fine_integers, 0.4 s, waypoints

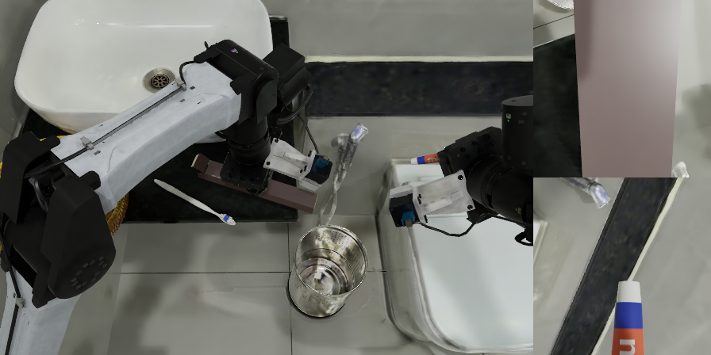R 300 -254 213, 70 8 -71, 62 41 66, 15. L 326 5 98, -3 -10 -99, -95 30 0, 27. Camera 0 -2 701, 49 -1 -87, 0 -100 1
30036,-25402,21273,12919,20836,6250,1525,32604,539,9840,18048,-24672,871,2723

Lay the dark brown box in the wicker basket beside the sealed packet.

30033,-25401,21269,12925,20855,6235,1204,30429,3429,13288,24378,-19378,231,2462
